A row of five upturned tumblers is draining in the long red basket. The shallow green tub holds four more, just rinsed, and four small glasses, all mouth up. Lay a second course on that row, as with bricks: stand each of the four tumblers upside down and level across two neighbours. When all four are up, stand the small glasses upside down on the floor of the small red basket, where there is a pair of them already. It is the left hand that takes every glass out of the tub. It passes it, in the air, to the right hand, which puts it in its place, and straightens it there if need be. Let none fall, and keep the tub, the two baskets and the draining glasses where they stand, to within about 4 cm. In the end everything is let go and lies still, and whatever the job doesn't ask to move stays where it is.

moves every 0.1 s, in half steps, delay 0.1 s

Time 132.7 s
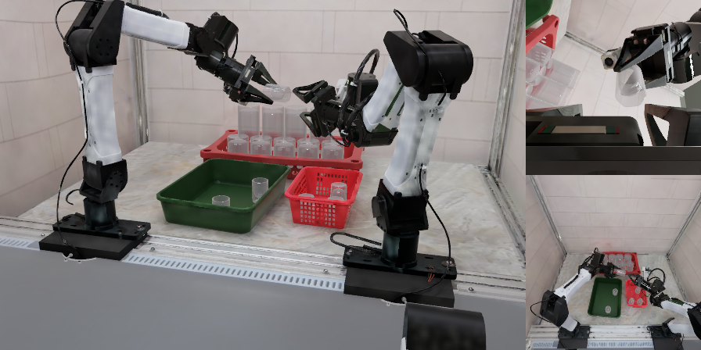C520 R523561548433493574470411465070 L510558554588547494459570441040

R497470497516496501500 L504500498497504494490
R496474496514496500500 L504500498497506494490
R496474496514496500500 L504500498498506493490
R497474497514496500500 L504500498498506493490
R496474496514496500500 L504500498498506493490
R496474496514496500500 L504500498497506494490
R496474496514496500500 L504500498497506494490
R496474496514496500500 L503502500498504496490
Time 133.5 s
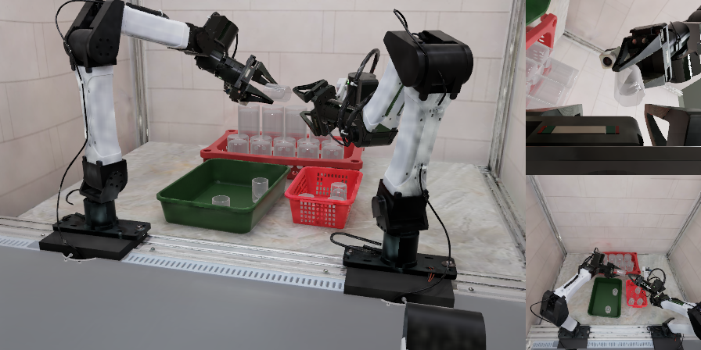C520 R523560548433493574470412464070 L510558554588546494459570441040

R496474496514496500500 L503500500498504496490
R497478497511496500500 L503500500498504496490
R496482499508496500500 L503500500498504496490
R497488500507498498500 L503500500498504496490
R499492501
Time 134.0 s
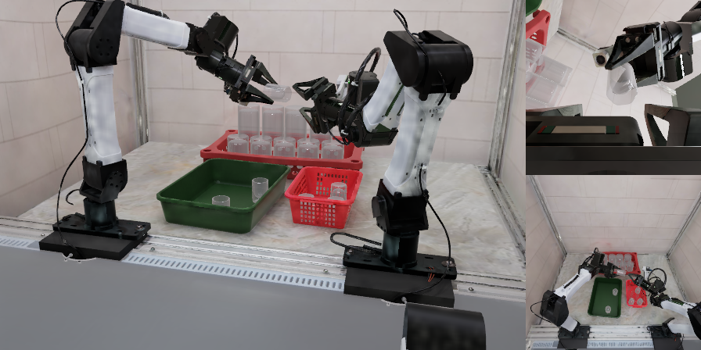C520 R522558547432489573471413461070 L510558554588546493459570441040

R500492503
R500494503
R499496504
R499496504
R499496504
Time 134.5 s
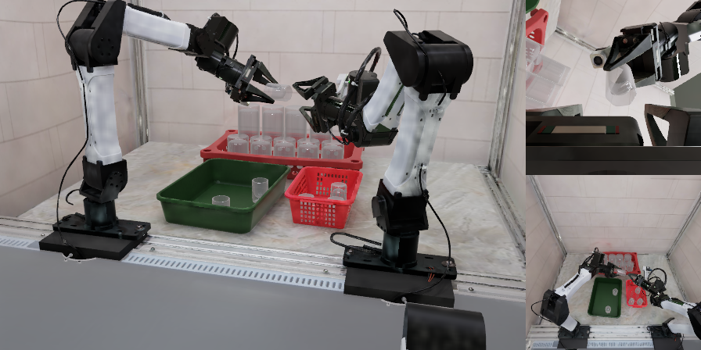C520 R522558547432488573471413460070 L510558554589544492460570441040

R499496504 L499504501
R499496504 L499504501
R499496504 L499504501
R499496504 L499504499
R499496504
hold
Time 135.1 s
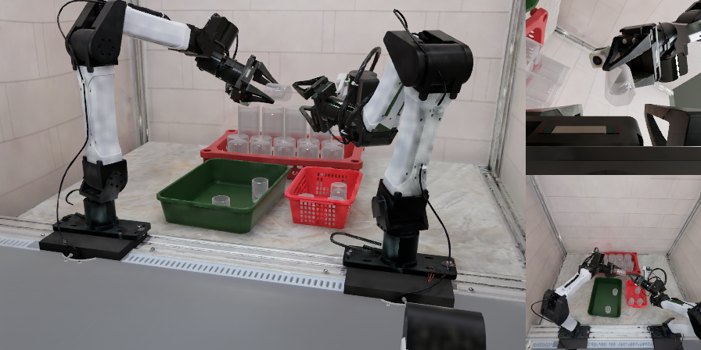C520 R522557547432488573471414459070 L510558554589544492460570441040

hold
hold
hold
hold
hold
